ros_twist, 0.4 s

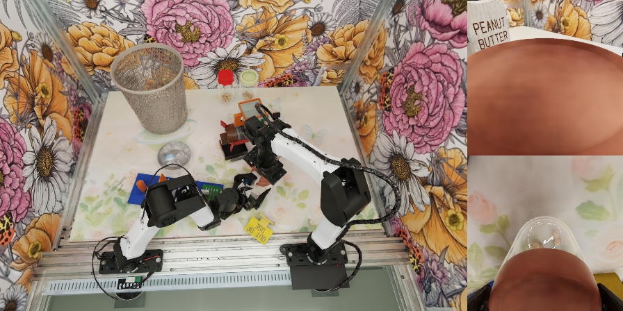R 255 -140 115, 1 0 -100, -74 -67 -1, 91. L 247 -133 49, 63 -76 -18, -77 -64 0, 84. Camera -155 -19 937, 51 -2 -86, -4 -100 0

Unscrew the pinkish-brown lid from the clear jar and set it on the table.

right_twist: {linear: {x: -0.001, y: 0.001, z: 0.000}, angular: {x: 0.00, y: 0.00, z: -0.82}}
right_gripper: {position: 0.091}
left_twist: {linear: {x: -0.001, y: 0.000, z: -0.002}, angular: {x: 0.00, y: 0.00, z: 0.00}}
left_gripper: {position: 0.081}
